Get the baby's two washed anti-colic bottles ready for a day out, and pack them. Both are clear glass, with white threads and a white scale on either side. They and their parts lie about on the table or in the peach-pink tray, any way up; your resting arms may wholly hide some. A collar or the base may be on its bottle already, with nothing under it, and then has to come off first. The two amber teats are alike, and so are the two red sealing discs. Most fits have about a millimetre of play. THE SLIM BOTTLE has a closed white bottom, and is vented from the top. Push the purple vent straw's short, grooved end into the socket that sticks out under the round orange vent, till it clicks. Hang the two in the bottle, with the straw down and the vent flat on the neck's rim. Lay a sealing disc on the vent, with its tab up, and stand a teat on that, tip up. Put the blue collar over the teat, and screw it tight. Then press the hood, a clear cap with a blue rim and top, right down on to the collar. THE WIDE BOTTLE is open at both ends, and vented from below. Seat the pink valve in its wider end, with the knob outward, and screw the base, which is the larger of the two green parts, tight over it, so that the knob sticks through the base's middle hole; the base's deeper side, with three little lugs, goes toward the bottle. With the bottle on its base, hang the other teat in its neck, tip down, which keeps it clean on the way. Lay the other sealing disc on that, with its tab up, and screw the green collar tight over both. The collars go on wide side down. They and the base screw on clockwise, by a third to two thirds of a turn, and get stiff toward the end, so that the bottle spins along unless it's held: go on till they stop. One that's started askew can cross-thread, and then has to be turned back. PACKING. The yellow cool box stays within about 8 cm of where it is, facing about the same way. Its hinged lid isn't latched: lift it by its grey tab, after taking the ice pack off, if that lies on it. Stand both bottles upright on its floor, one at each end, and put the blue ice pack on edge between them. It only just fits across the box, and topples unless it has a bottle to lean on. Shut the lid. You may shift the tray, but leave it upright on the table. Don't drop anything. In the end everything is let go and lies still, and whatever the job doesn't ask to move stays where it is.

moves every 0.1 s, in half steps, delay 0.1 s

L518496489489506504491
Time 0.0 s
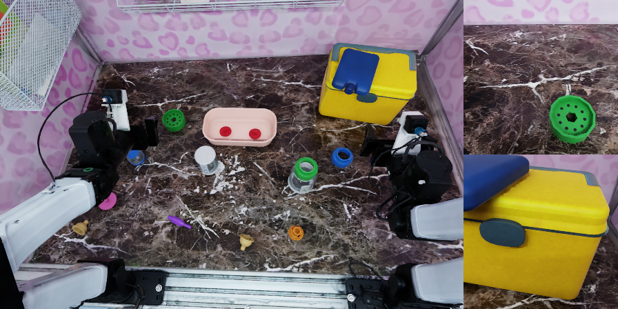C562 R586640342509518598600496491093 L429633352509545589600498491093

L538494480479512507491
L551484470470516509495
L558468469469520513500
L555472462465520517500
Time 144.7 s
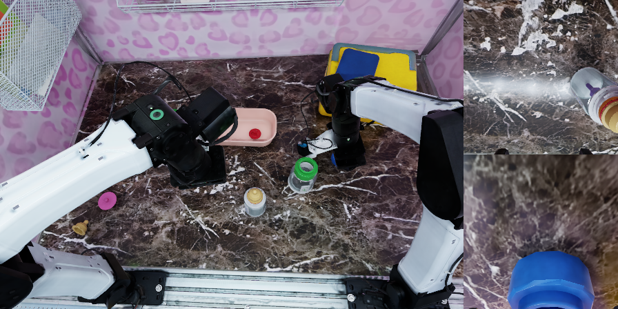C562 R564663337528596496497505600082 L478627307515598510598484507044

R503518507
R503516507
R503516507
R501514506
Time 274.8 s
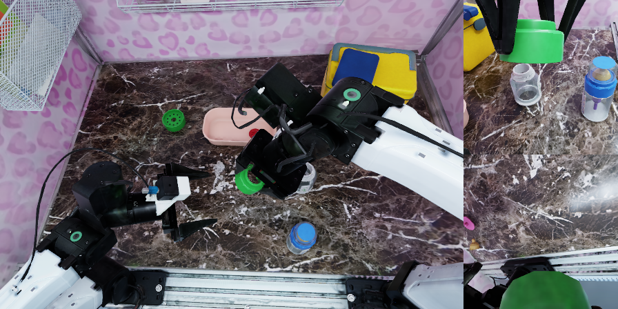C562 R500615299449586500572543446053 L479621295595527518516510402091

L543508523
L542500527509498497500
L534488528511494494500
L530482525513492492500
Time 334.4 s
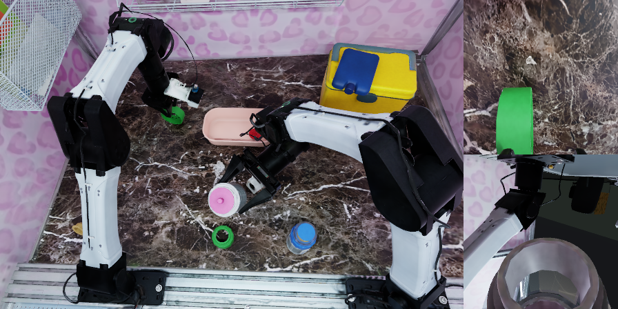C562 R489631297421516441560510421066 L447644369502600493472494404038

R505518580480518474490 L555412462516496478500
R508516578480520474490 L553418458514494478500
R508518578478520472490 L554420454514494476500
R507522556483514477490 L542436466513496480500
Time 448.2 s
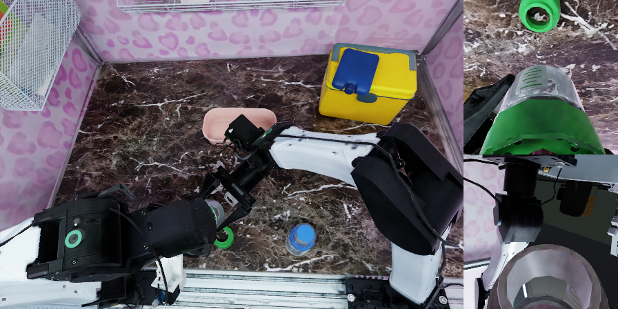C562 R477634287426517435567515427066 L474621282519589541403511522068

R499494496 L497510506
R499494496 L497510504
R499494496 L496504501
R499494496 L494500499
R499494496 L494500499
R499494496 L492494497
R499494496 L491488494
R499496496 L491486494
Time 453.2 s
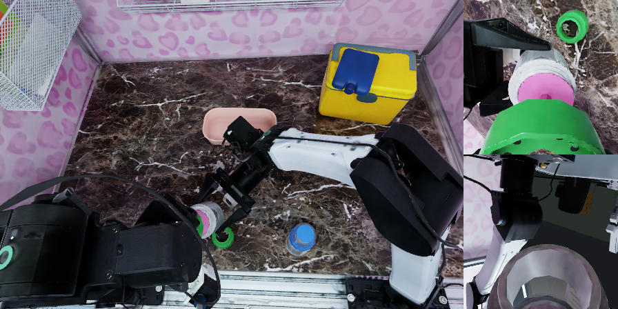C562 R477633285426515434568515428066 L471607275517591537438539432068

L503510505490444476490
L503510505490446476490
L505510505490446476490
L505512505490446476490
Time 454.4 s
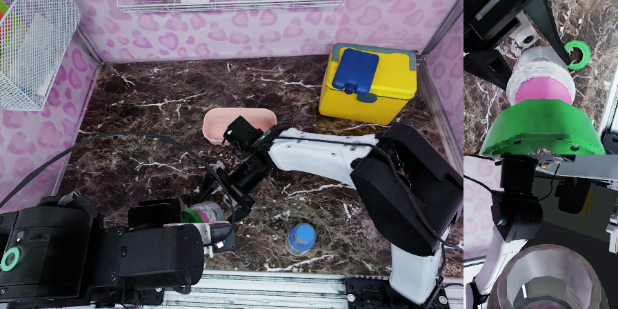C562 R477633285426515434568515428066 L471607275519591535509534407068

L505508507
L503508507
L503506507
L503502507
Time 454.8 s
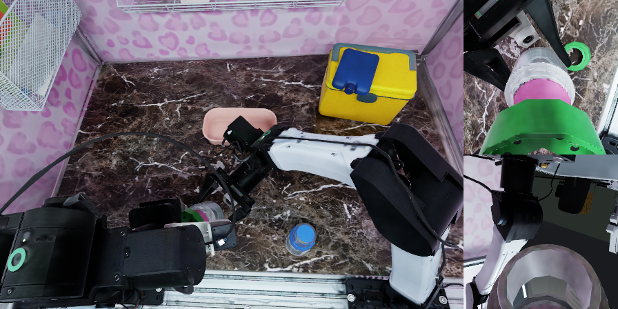C562 R477633285426515434568515428066 L471609276519591536512534407068

L501498504
hold
hold
hold
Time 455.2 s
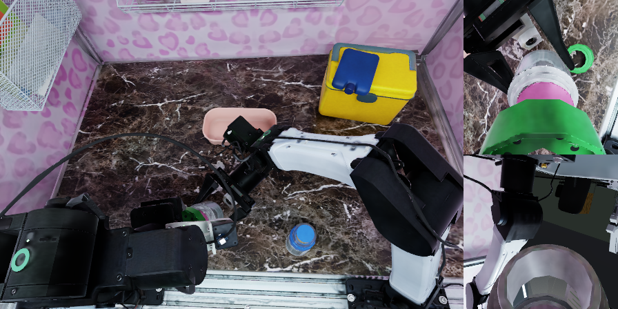C562 R477633285426515434568515428066 L472609276520591537513535407068

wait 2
L498502500495486493490
L500502500492472487490
L500502498489460482490
L503502496487454478490
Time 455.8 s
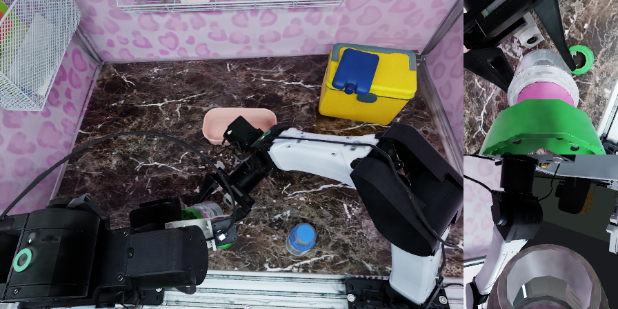C562 R477633285426515434568515428066 L472609276519591537520534408068

L502502498486450475490
L502502498486448475490
L502502498486446475490
L503502496486446475490
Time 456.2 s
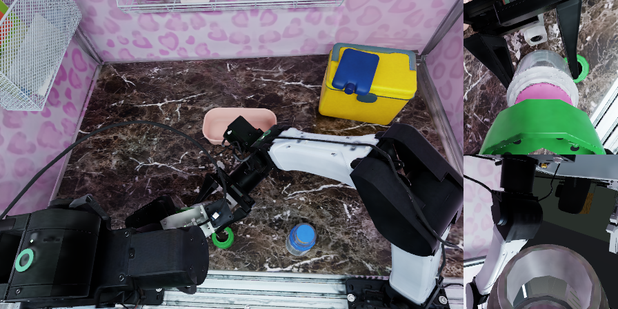C562 R477633285426515434568515428066 L472609276520590537544525414068

L502504498486446475490
L502504498486446475490
L502504498486448475490
L502504498486448475490
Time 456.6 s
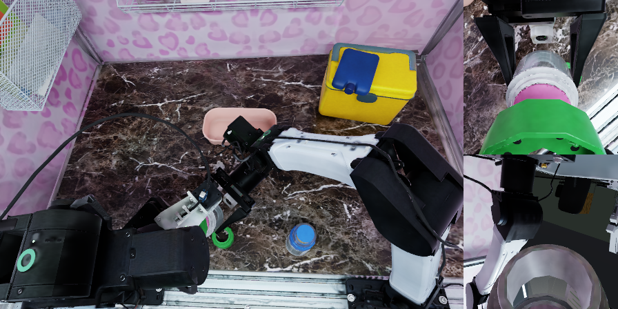C562 R477633285426515434568515428066 L472609277522590538568514428068

L502504498486448475490
L502504498486448475490
L501504496486446475490
L501504496486446475490
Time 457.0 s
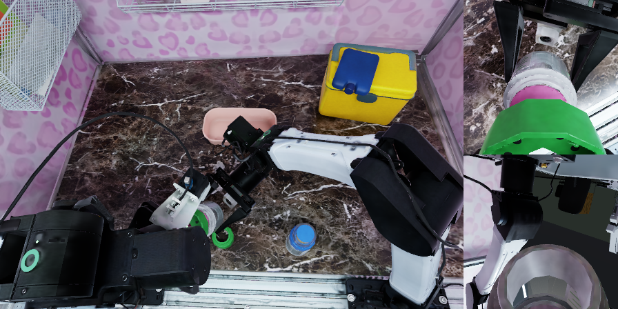C562 R477633285426515434568515428066 L472610277523590538585501447068

L500504498485446477490
L500502498485448477490
L500504498485448477490
L500504498485448477490
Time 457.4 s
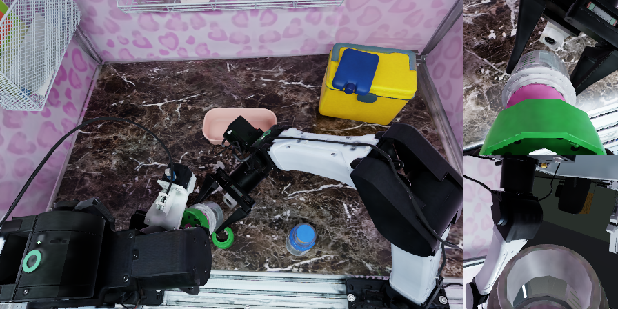C562 R477633285426515434568515428066 L472610277524589539595488471068

L500504498487448478490
L498506498487450480490
L498506498489456482490
L498504498490462484490
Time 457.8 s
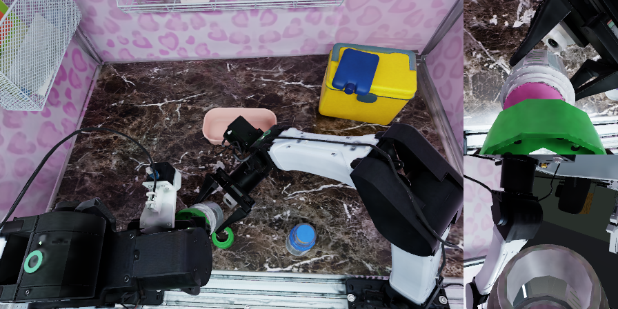C562 R477633285426515434568515428066 L472611277524589540597476496068

L498504498492470489490
L498502500493478493490
L496502499496486497490
L496502499498492500490
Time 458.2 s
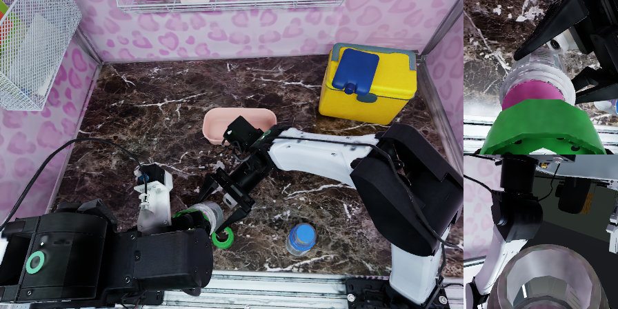C562 R477633285426515434568515428066 L473611276524588540594469511068

L496502497
L496502499
L496504499
L496502499
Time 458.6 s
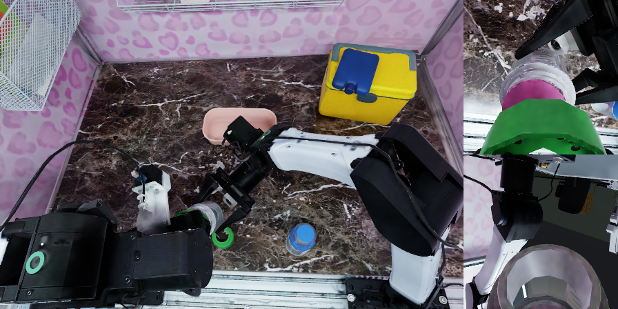C562 R477633285426515434568515428066 L473611276525588540594468514068

L496502499
L496502499
L496502501
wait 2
L497506504
L497510508
L496516510
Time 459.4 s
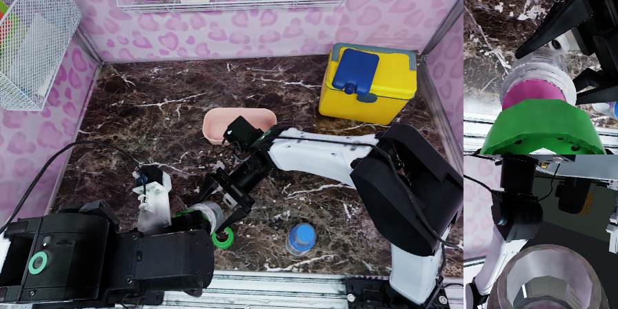C562 R477633285426515434568515428066 L472611276524588540594469514068

L496514510
L500510510
L503506509
L503502507499502494490
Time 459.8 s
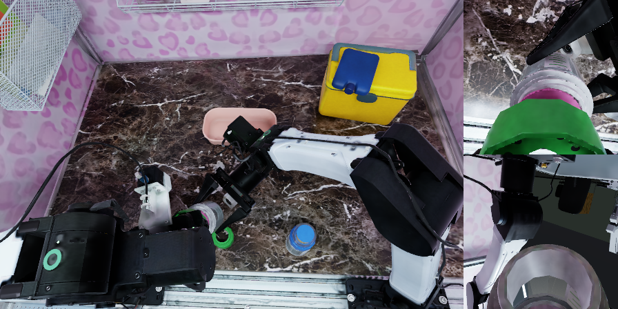C562 R477633285426515434568515428066 L471614278521589541595472514068

L506500503499502496490
L506498501499504496490
L506498499499502496490
L506498499499502496490
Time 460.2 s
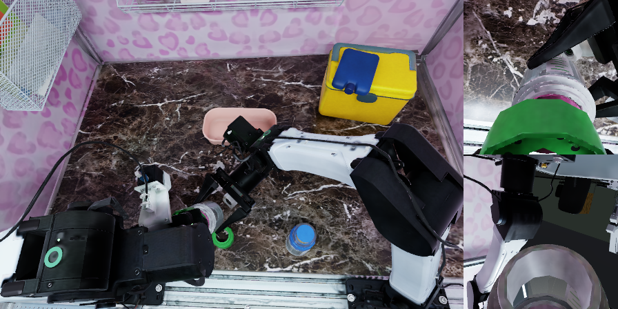C562 R477633285426515434568515428066 L471615278521589541595472514068

L506498501499502496490
L506498501
L504498499
hold
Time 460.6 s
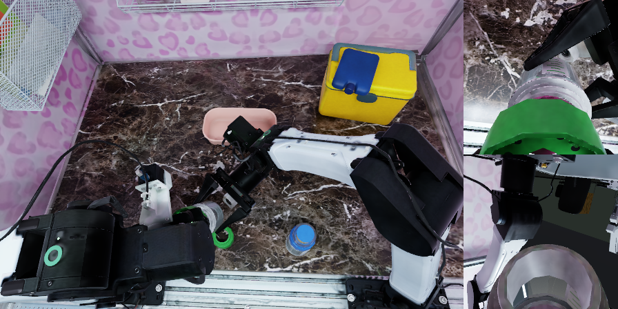C562 R477633285426515434568515428066 L471615279522588541595470513068

hold
hold
hold
hold
